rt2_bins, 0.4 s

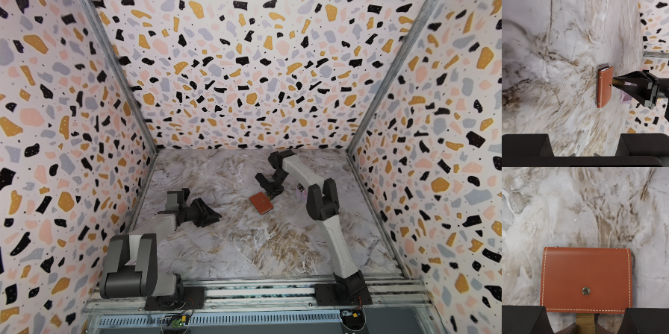R 420 -78 24, -26 41 -87, 85 53 -1, 19. L 270 166 93, 43 -71 -56, 30 -47 83, 21. Camera -133 61 883, 66 -4 -75, -3 -100 3

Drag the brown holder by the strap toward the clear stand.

0 128 127 128 128 128 128 98 134 122 125 129 127 128 179
